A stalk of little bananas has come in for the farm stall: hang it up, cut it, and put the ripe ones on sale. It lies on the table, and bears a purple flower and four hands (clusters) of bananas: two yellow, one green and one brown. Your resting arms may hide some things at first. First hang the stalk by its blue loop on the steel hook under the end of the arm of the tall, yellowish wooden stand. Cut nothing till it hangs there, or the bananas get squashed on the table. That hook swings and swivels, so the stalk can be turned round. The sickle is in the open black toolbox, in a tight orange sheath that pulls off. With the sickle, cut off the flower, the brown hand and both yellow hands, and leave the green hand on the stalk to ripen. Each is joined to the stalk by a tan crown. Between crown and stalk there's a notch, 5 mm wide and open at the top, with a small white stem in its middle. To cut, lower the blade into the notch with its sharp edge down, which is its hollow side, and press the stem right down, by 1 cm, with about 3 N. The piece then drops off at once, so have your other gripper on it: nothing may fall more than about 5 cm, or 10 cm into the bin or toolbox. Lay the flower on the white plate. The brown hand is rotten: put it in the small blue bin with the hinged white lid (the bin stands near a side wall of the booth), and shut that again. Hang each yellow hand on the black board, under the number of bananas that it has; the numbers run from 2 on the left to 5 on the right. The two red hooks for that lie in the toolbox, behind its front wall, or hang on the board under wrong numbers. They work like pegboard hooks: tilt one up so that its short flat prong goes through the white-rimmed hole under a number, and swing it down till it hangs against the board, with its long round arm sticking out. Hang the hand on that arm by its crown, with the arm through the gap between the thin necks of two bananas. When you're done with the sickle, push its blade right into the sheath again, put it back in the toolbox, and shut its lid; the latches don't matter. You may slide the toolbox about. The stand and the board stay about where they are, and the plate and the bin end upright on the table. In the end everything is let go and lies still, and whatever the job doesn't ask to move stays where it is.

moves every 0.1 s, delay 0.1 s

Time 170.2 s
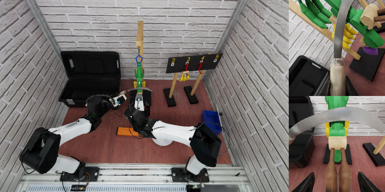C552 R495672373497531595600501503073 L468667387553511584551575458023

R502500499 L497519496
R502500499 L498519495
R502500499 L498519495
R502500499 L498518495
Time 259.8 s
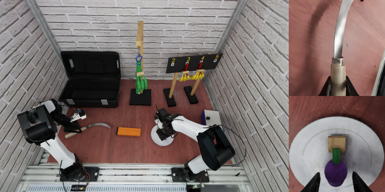C552 R535720341495599511586499551055 L402714343556582488543459419022

R500448501
R499437502
R484456499503489510505
R470479496503479517505
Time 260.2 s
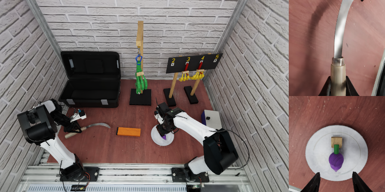C552 R533706344493599513586499551056 L402714343555582488543459419022

R456495497505470523508
R446497503509465527505
R439494509514462530507
R434491513518461532505
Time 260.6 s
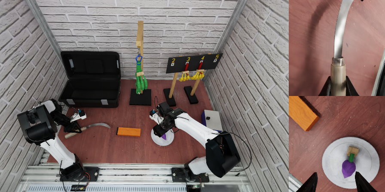C552 R524705343471595512570512570065 L402714343555582488543459419022

R433491513520460532507
R433490512522460532505
R435489510525460532507
R436487508527461533505
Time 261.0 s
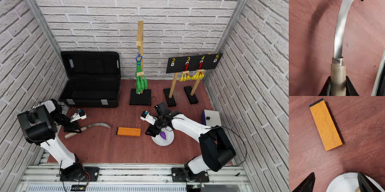C552 R508707346443582509538516591074 L402714343555582488543459419022

R453486505521471525500
R468483504515481518500
R481482502510489512500
R487485500507493508500
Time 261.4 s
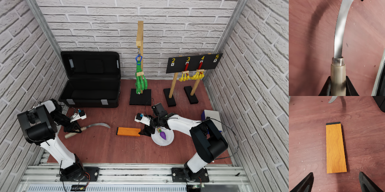C552 R497707348427568505512506599077 L402714343555582488543459419022

R491489498504494506500
R492491497503495505500
R494493497502496504500
R496495498501498502500
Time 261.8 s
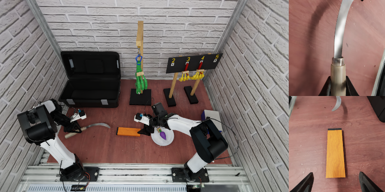C552 R495705348423564504508502600077 L402714343555582488543459419022

R498497499
hold
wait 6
R495508501 L504503500
R489517501 L507506499
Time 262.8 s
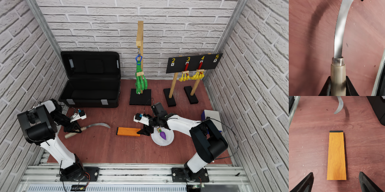C552 R494704347422563503506502600077 L402714343555582488543459419022

R484526502 L510509499499500501490
R484536503 L510510501
R485539504499503498500 L510511503
R485537505500504499500 L509511504
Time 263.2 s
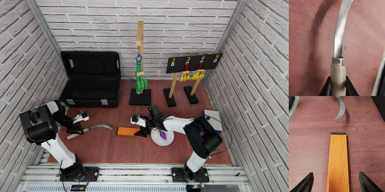C552 R488710346422562501503502600077 L406716341555582485542457420022

R488533506500504499500 L506508505
R491531506501504499500 L502504506
R495527506501504499500 L500501506
R497524505500504499500 L500500505
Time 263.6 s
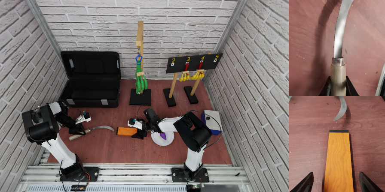C552 R484718347422562501503501600077 L407719341554583485542458420022

R499521504500504499500 L500500504
R500519503499503498500 L500499503
R501516502499503498500 L501499503
R503514501499503498500 L501499502
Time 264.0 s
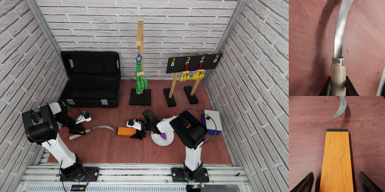C552 R482722347421561503504501600077 L407719342554583485543458420022

R503512501499503498460 L501499502
R504512501499503498460
R504513500498503497460
R505513500498503497460
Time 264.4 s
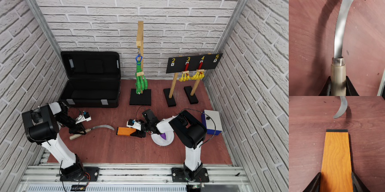C552 R482722348421561503504500600051 L408719342554583487543459420022

R505513500498503497460
R505512499498502497460
R505505499498502496490
R505498498498501496490
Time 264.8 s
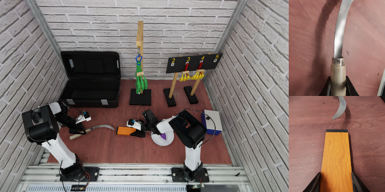C552 R482722348420560504505500600051 L408719343555583487543459420022

R505493498498501496490
R505489498498501496490
R505485498498501497490
R504486499499501497490
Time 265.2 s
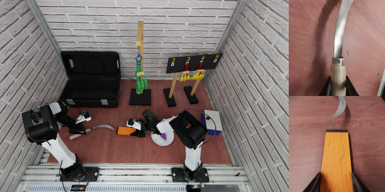C552 R482721348421561504506501600051 L408719343555583487543459420022

R502484499
R501482500
R500479501
R500477501
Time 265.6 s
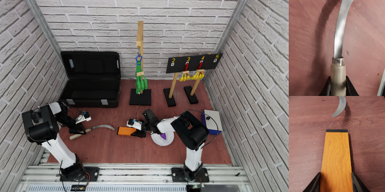C552 R483721347423564504507502600051 L408719343555583487543459420022

R499476502
R498477502
R496478503502499503490
R495478504502499503490
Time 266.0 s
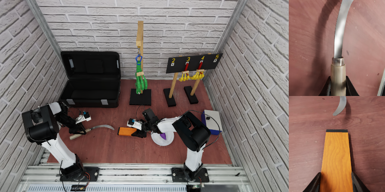C552 R484720347425566504508503600051 L408719343555583487543459420022

R495478504503499504490
R495479504503499504490
R495480504503499504490
R495485504502499503490
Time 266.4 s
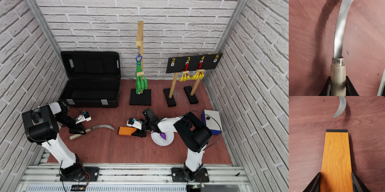C552 R484718347424565504508503600051 L408719343555583487543459420022

R497491502
R499497499
R500500498
hold
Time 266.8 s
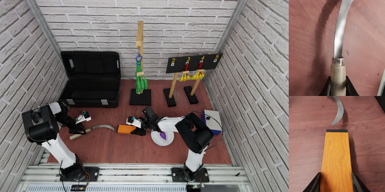C552 R483715348423564505508501600051 L408719343555583487543459420022

hold
hold
hold
hold
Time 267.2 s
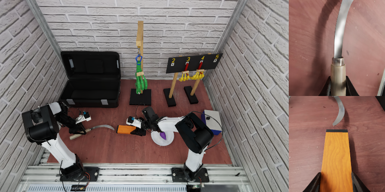C552 R483715348423563504507502600051 L408719343555583487543459420022

hold
L502501501
L504502501
L505502501
L506502501
L506502500
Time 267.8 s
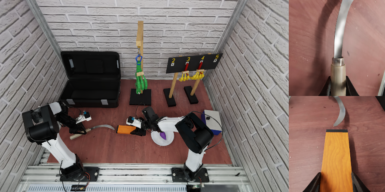C552 R483714348423563504507502600051 L408719343554583487543459420022

L505501499
L505501499
L504501499
L504501500
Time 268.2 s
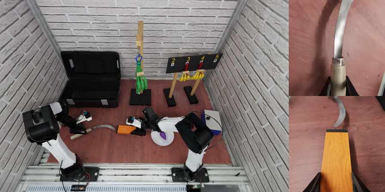C552 R483714348423563504507502600051 L409719343554583487544459420022

L503501500
L503501500
L503501499
L502501499
hold
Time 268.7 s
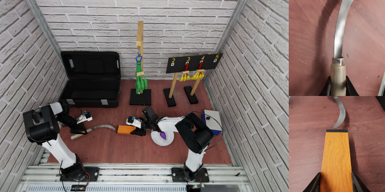C552 R483714348423563504507502600051 L409719343554583487543459420022

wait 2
L501500500
L503500500
L504500500
L504499500
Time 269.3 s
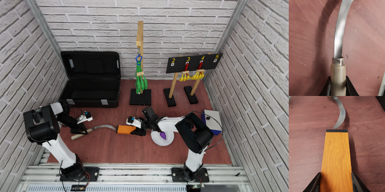C552 R483714348423563504507502600051 L410719343554583486543459420022

L505499500
L505499500
L506499499
L506499500
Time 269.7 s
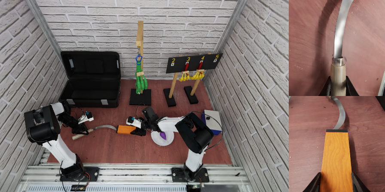C552 R483714348423563504507502600051 L412719343554583486543458420022

L506499500
L506500500
L506500500
L506500500
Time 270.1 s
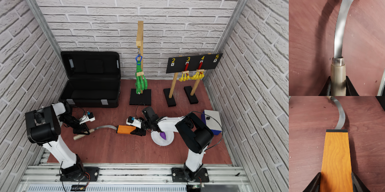C552 R483714348423563504507502600051 L414719342554583486543458420022

L504499500
L502499501
hold
hold
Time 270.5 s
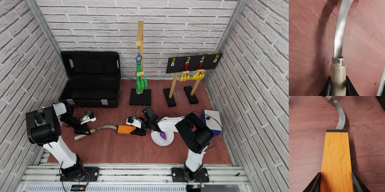C552 R483714348423563504507502600051 L415719342554583486543458420022

hold
L504500500
L509501499500501500490
L513501498
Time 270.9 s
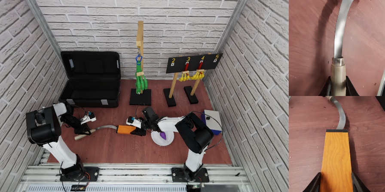C552 R483714348423563504507502600051 L416719342554583486543459420022

L515501499500501499490
L516502500
L516502500500500498490
R490488500504497506490 L531497496499500494490
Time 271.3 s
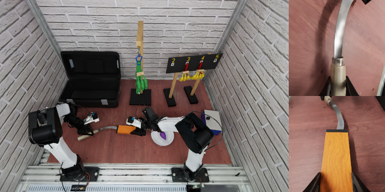C552 R483714348423563504507502600051 L421719341555582485541458419022

R480476501508494511490 L545492492498501489490
R472464501511491516490 L561487490499502486490
R466454501513490519490 L570484489498503483490
R468456502513491518490 L573484491499502484490
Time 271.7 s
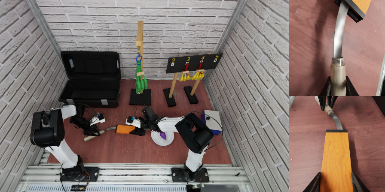C552 R481713347421561503504501600051 L433719340558580484536457417022

R471458504513492517490 L571485493499501485490
R473460506512493516490 L564485495500501485490
R474461506512493515490 L558486496500502485490
R471456505513492517490 L547485496500503483490
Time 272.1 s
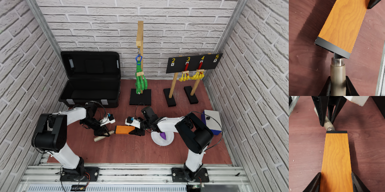C552 R481712347420560502503500600051 L448718340558580485535458416022

R464451504514491519490 L545481495499504481490
R473465504510495514490 L528486497498501486490
R484482505505499507490 L514492500498498492490
R494494505502502502490 L504497501497497497490
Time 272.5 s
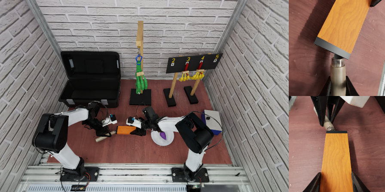C552 R482713347421561502503501600051 L449719340556582485537460416022

R504505503499505497490 L495502502497495502490
R503505503499504497490 L496501502497495502490
R502504502499504498490 L496501502498496502490
R502504502499504498490 L497502501498497502490
R502504502499504498490 L497502501498497502490
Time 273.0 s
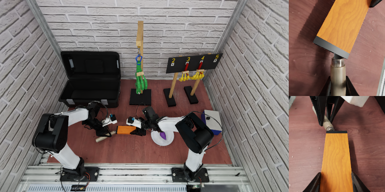C552 R482714347421562502503501600051 L449719339556581485538459417022

R502504502499504498490 L497502502498497502490
R502504502499504498490 L496502502498497502490
R502504502499503498490 L497502501499498502490
R502503501498503498490 L498502501
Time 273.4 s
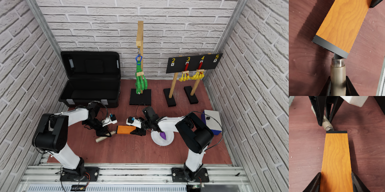C552 R482714347421562503504500600051 L449719339556581485539458418022

R502503501498502498490 L498501501
R502503501498502498490 L498501501
R502503501498502498490 L498501501
R502503501 L498501501
R502503501 L498501502
